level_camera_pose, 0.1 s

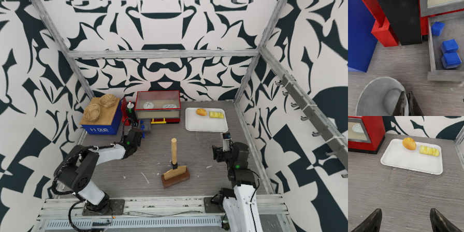R 245 714 373, -13 54 83, 99 -2 17, 69. L -268 825 501, -25 60 76, 96 27 10, 8. Camera 884, 0 78 63, 100 0 0
R561679343487554583599498517069 L433706375475560576596527510008

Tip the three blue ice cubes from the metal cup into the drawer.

R561679343487554583599498517070 L432709375472561574595530511000
